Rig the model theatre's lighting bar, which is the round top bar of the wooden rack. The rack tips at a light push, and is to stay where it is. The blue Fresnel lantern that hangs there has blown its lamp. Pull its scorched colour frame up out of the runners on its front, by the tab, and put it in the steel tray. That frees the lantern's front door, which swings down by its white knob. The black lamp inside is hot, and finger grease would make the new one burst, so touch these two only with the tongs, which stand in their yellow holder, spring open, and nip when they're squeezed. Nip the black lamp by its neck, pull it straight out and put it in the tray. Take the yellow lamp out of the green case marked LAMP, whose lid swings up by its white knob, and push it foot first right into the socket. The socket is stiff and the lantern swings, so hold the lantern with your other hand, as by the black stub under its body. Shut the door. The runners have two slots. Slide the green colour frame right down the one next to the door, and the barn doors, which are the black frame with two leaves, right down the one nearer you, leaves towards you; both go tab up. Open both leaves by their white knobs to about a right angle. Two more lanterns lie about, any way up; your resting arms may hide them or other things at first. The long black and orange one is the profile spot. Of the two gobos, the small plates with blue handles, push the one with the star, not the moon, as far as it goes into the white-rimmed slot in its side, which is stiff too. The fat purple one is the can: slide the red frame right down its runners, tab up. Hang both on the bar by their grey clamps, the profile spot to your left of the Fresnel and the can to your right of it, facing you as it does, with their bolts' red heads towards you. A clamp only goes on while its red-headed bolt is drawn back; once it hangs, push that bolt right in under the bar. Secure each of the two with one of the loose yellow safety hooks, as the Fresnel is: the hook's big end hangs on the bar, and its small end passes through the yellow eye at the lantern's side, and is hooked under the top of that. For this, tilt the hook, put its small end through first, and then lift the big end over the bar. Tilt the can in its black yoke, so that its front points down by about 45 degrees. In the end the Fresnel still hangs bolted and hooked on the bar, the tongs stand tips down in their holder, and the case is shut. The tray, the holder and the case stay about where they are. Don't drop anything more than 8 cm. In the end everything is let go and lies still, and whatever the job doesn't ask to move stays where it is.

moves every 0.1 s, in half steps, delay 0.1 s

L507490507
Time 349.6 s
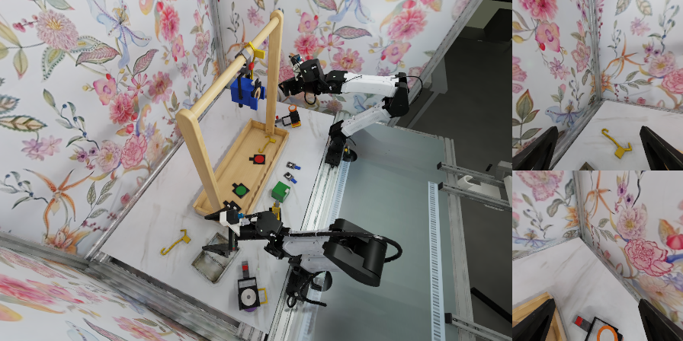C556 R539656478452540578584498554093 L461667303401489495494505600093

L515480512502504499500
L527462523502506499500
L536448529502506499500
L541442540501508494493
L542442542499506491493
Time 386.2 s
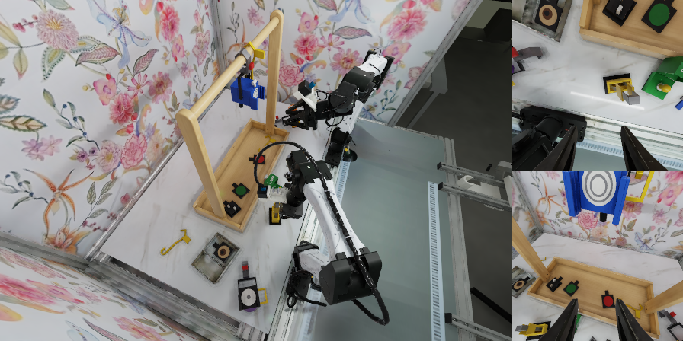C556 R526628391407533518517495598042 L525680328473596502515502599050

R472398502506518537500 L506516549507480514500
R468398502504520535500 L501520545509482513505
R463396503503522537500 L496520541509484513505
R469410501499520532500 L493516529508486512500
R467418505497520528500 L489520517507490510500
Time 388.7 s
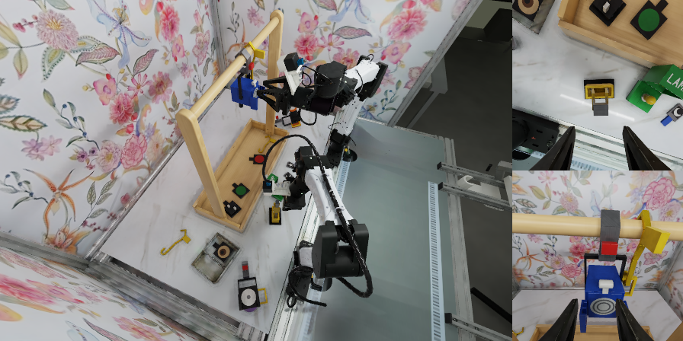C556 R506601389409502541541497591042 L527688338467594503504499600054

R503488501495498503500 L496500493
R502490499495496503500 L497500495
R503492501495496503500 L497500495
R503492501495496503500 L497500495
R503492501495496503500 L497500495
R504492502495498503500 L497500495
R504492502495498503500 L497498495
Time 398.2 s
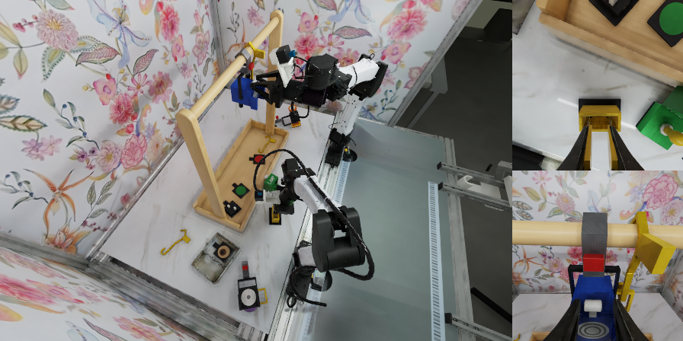C556 R501600396408502540540499592037 L519705339465594501501499600024

R492500496
R492500496
R492500496
R492500496
R492500496
R492500496
R493500497
R493500497
hold
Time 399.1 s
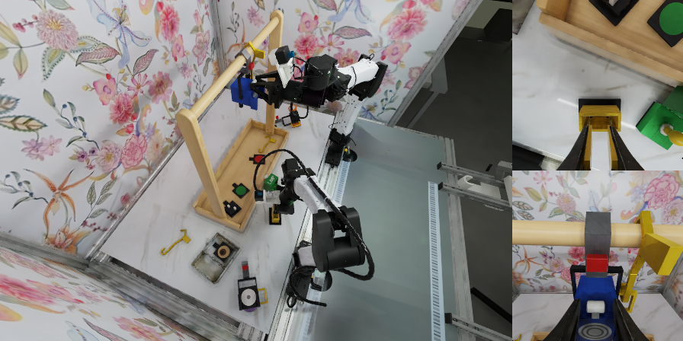C556 R501600395408502540540499592037 L519705339465594501501499600024

R500496500
hold
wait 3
R500498500500500500476
R500500500500500500476
R500500500500500500487
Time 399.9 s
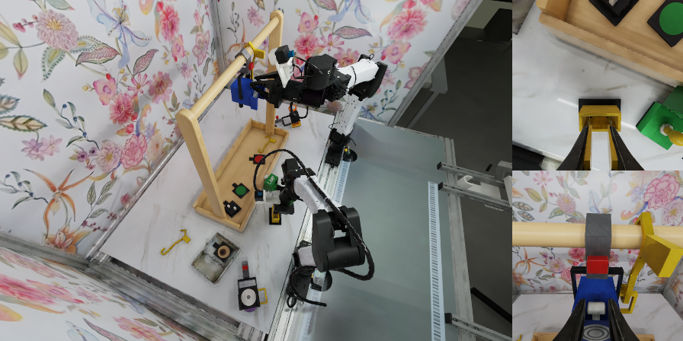C556 R500600395408501540540499592017 L519705339465594501501499600024

R500500500500500500495
R498502501500500500495
R500502500500500500495
R514502493500500500505
R530504487
R544510483
R554518481
R555526482
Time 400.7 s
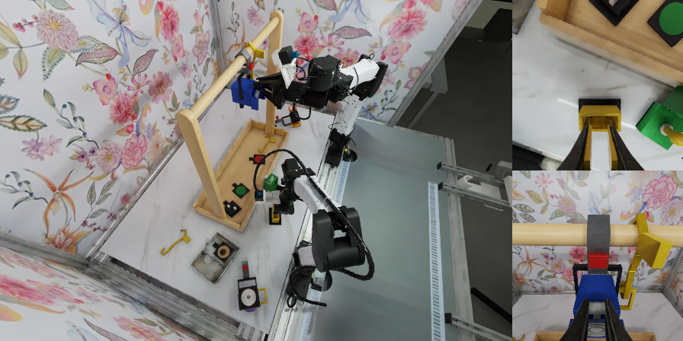C556 R505600393408501540540501592017 L519705339465594501501499600024

R550532486
R545538489
R544542490
R539546493
R534546494
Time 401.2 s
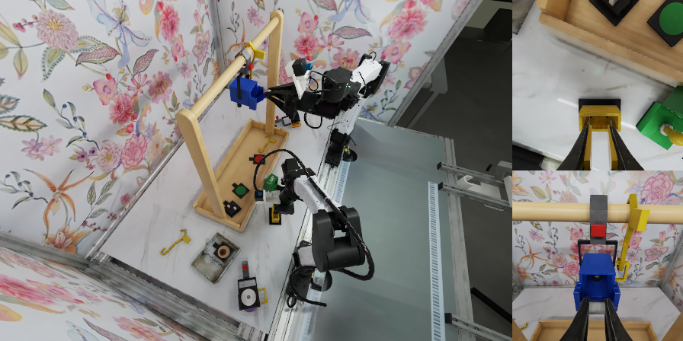C556 R513607389408501540540500592017 L519705339465594501501499600024

R529548497
R523550499
R517536501
R514530503
R512526504
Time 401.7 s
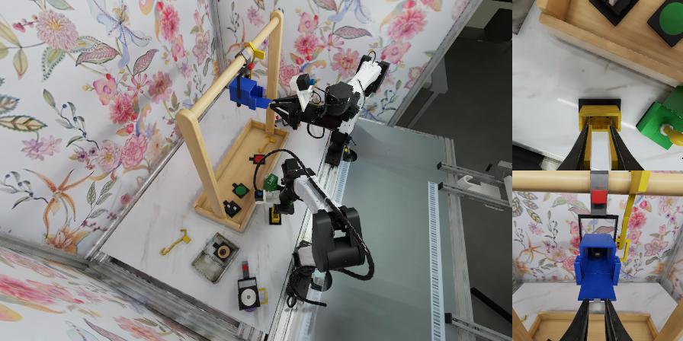C556 R515615388408501540540500592017 L519705339465594501501499600024

R511530505
R511524505
R509520506
R510520508
R508522509
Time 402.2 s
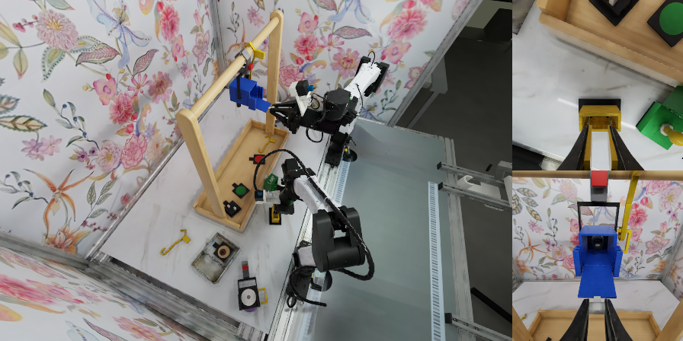C556 R515620388408501540540500592017 L519705339465594501501499600024

R507522510
R507518510
R507512507
R507506507
R507504507
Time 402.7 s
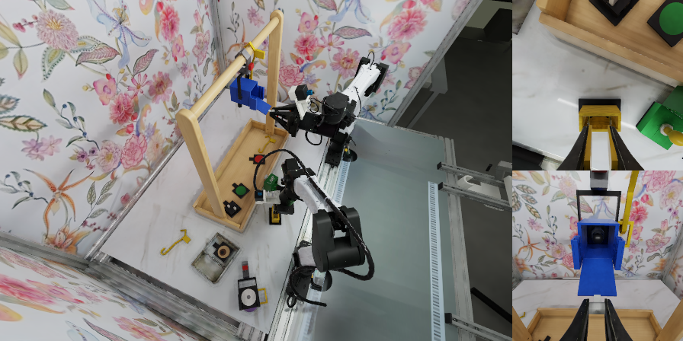C556 R515622388408501540540500592017 L519705339465594501501499600024

R507504507
R509504506
R509504506
R509504506
R507504507
R508504509
R507502507
R506502506
R506502506
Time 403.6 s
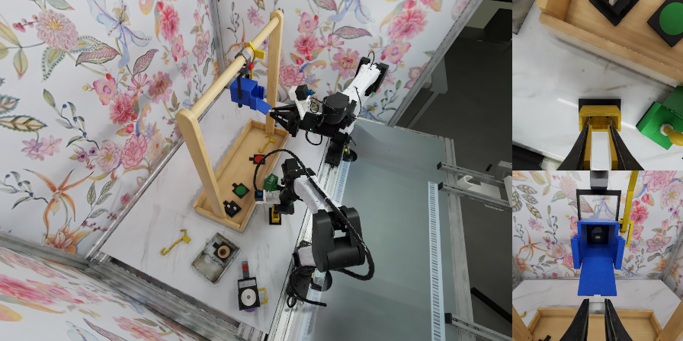C556 R515623388408501539539500592017 L519705339465594501501499600024

R506502506
R506502506
R506502506
R506500506
R504500507
R503500505
R503500505
R502500503
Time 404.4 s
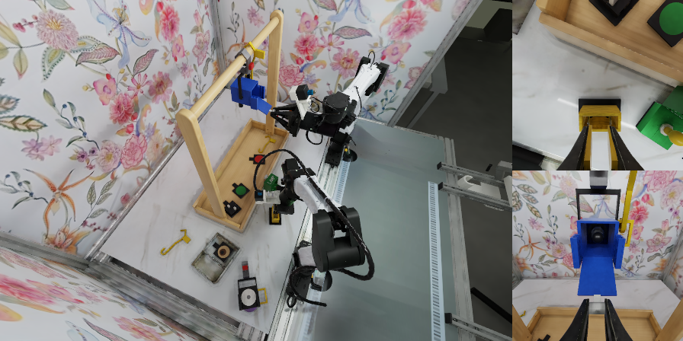C556 R516623389408501539539500592017 L519705339465594501501499600024

R502500503
R502500503
R502500503
R501500504
R501500504
R502500503500502500523 L501476502
R502500503500502500523 L498454501
R523500494500502500515 L499432503
R543502486 L499420506
R555498482502500499500 L500420500
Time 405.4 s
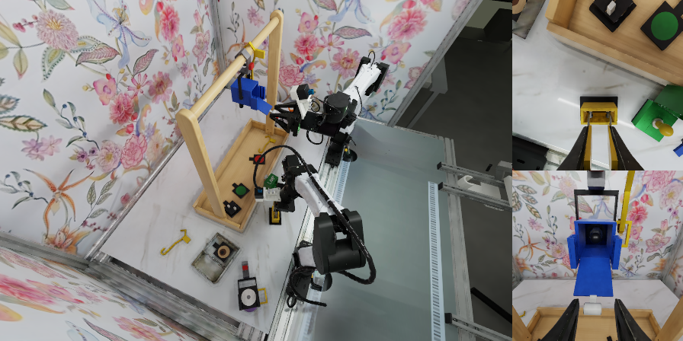C556 R518623388408501539539500592040 L519697340465594503501497600024

R558496486 L501422494
R545486506506498498500 L499426491
R537482519512494497500 L498426489496502501500
R528470542518486498500 L491446489495504503500
R523456552519478499500 L483462492493508507500
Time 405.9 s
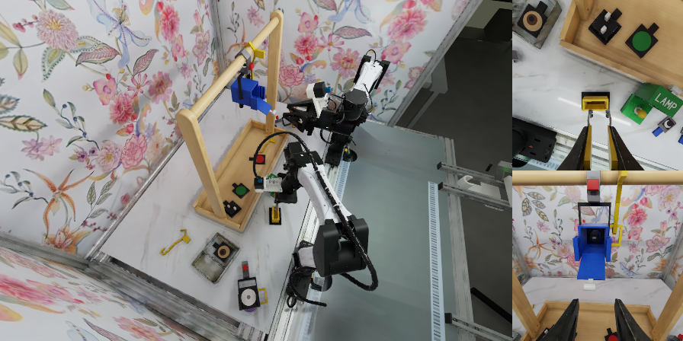C556 R527619389406499535535501594040 L519683340465594504502497600024

R513466537519480499500 L483480492493506507500
R502474539518480502500 L464486497494512516500
R493490540521480503500 L449490503492518524500
R489500527523482502500 L450492504494516523500
R487496535514486507500 L447490504493520529500
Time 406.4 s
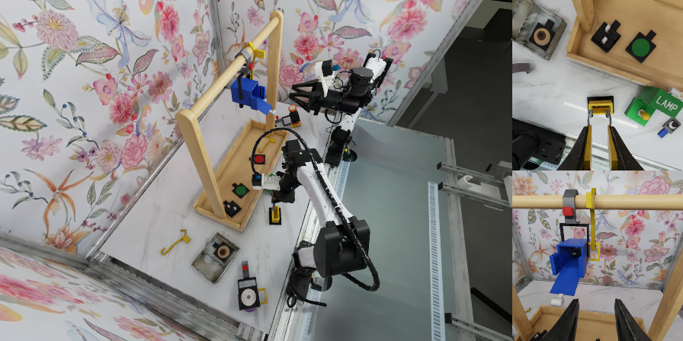C556 R531611404404494528528499596040 L515682339460591501509503600024

R479498541511490512500 L442486503491524533500
R476504536508492512500 L445484503492522532500
R471502539501494516500 L445476503492524534500
R465500541496494522500 L447472504490526536500
R462504537493494522500 L452472503492524534500
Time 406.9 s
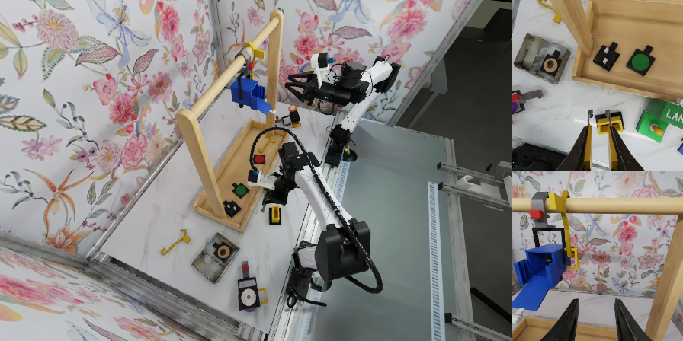C556 R528612415405487530530499595040 L508681338448586502520510597024

R458506538491494526500 L452466503490522536500
R455502537487490531500 L453460502489522538500
R456504532487488528500 L457460504488520537500
R449504532487484531500 L458452502486522541500
R442510524488478532500 L458444502484524544500
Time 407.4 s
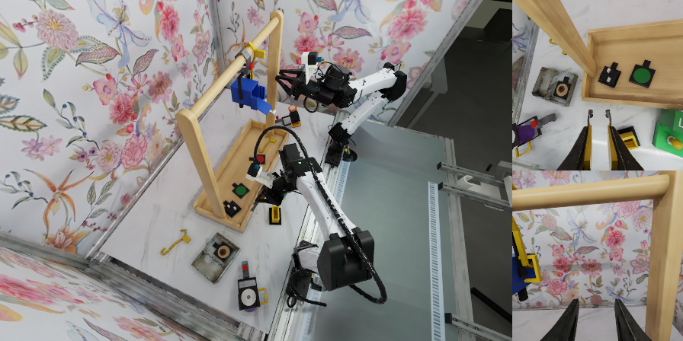C556 R520615430410475536534511593040 L501675337433574505533523592024

R435520510493468529500 L462434501482528548500
R436518497494462528500 L465426502481528551500
R442510464499450524500 L471418503478528553500
R449500445502444525500 L476416507475526553500
R455500422507440522505 L483410507475524553500
